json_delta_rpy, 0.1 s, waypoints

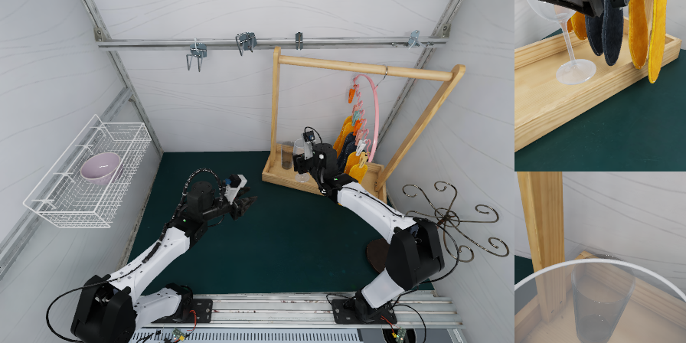R 478 -126 277, 93 20 -32, 24 -96 11, 71. L 299 71 255, 53 -82 -21, -84 -54 1, 45. Camera -130 40 866, 66 1 -75, 0 -100 -1

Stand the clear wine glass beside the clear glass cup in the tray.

{"right": {"position": {"x": 46.8, "y": -22.1, "z": 3.0}, "rotation": {"roll": 0.3, "pitch": -2.9, "yaw": -1.2}, "grip": 0.70}, "left": {"position": {"x": -6.7, "y": 5.4, "z": -5.4}, "rotation": {"roll": 0.7, "pitch": 1.1, "yaw": -0.6}, "grip": 0.50}}
